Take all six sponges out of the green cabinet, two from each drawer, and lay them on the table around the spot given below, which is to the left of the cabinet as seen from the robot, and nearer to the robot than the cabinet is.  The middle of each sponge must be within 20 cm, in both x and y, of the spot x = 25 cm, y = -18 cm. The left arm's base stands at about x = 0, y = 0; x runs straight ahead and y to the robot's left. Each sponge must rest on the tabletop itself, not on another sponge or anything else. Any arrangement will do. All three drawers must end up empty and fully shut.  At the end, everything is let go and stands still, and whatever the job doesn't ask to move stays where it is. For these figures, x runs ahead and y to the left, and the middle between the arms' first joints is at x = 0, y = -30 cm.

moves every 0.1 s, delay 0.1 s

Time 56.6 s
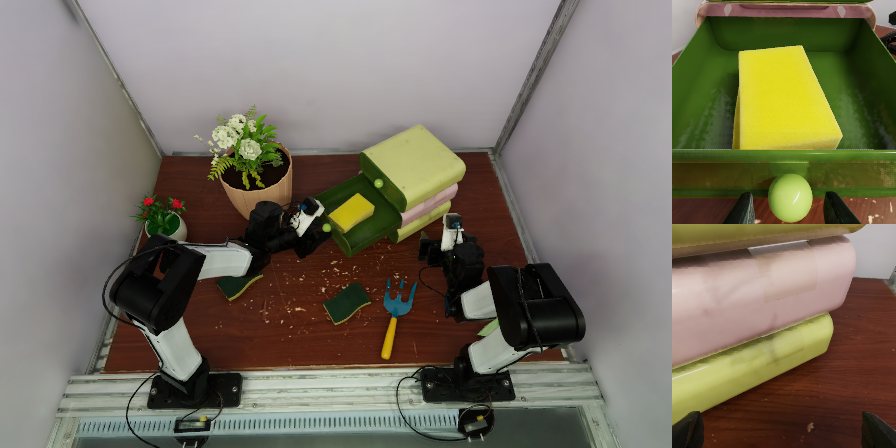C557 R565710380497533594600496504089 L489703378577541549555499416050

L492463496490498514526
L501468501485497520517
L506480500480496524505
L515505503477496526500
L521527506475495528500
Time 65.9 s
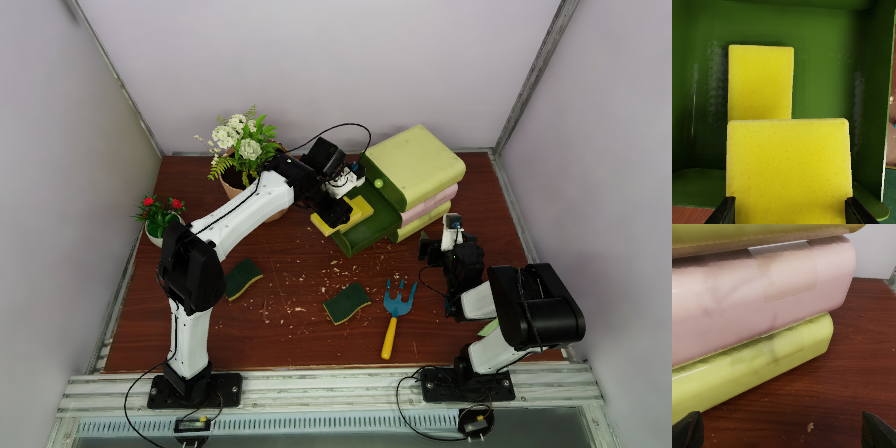C557 R565710380497533594600496504089 L497687379536589528561500421053

L467475471502504495490
L478481479502503496490
L477483479502503496490
L474485477502504496490
L466488470501504496490
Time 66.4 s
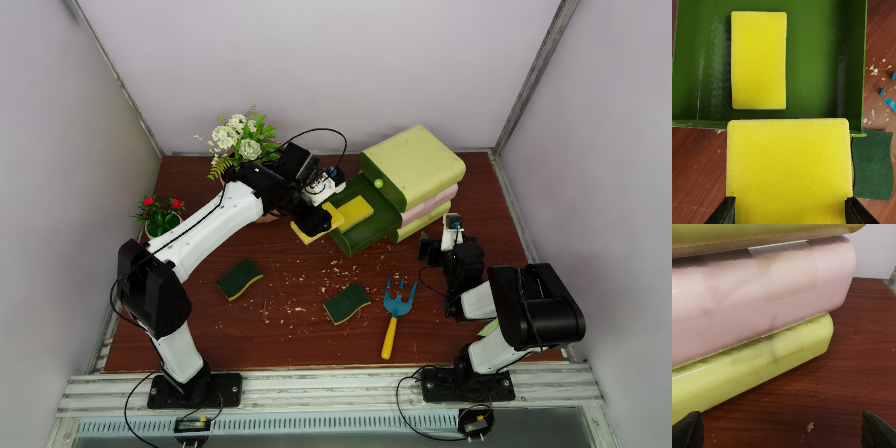C557 R565710380497533594600496504089 L486682369539588528559499420053

L476484478503503496490
L477486478503504495490
L476492476503504495490
L468499470501504496490
L477493478502503496490
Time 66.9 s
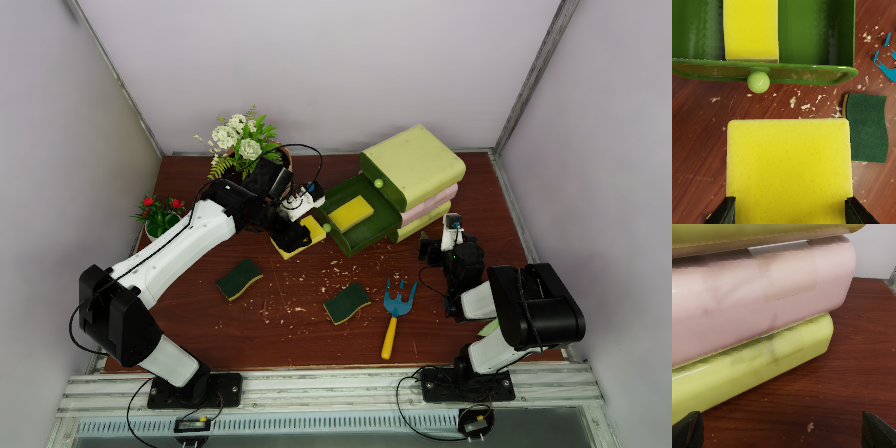C557 R565710380497533594600496504089 L475683359540588526558498419053

L479491479503504495490
L477496476503505496490
L468503469502504497490
L478498477502504497490
L479498477502504496490
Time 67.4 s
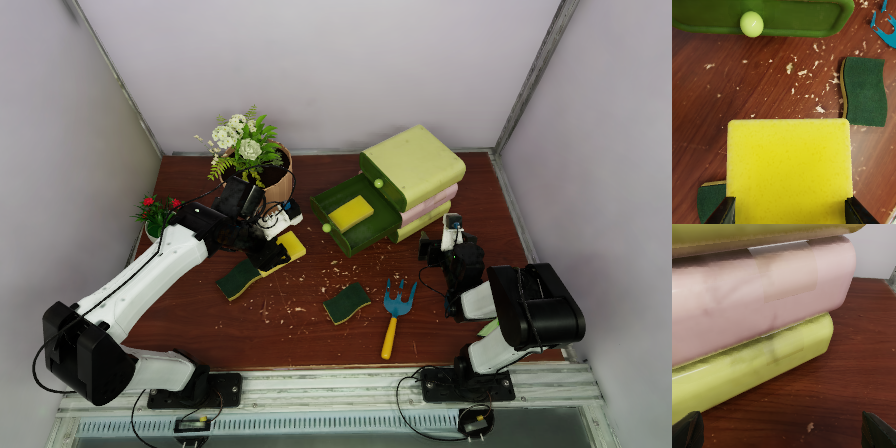C557 R565710380497533594600496504089 L464685350542587527557498418053

L477502474501505496490
L469508467500505497490
L479501474501505497490
L482505475501505497490
L482514473501505497490
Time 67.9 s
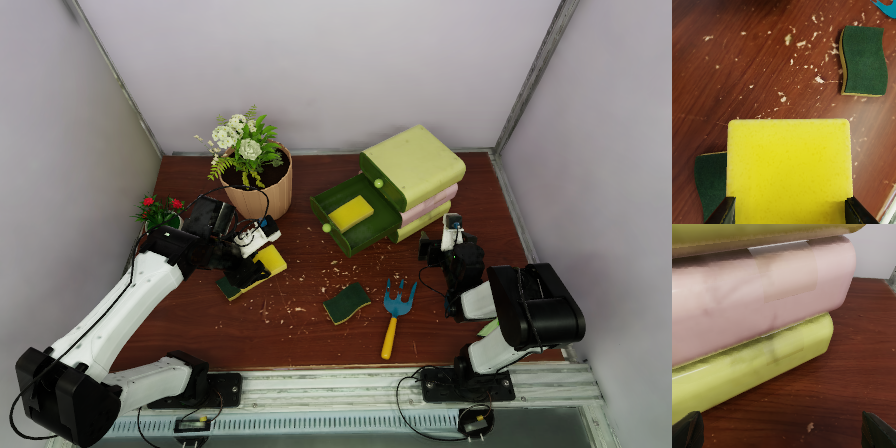C557 R565710380497533594600496504089 L455687343544585528556499417053

L475522469500505497490
L478524471502505496490
L484526475502505496490
L488531477502506496490
L493533484503505496490
